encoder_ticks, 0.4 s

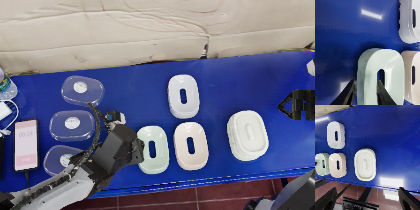R joints -43 85 83 -83 -28 -38, 244 -371 216, 37 29 -88, 0 -95 -31, 93. L joints -44 82 30 -1 -2 -50, 242 26 39, 47 -39 -79, 0 -90 44, 35. Camera -27 -8 932, 40 -4 -92, -10 -100 0
1557,3013,2989,1098,1733,1612,93,1545,2982,2394,2037,2020,1479,35

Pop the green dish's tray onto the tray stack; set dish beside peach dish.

1557,3013,2989,1098,1733,1612,93,1601,2817,2489,1761,2034,1539,59
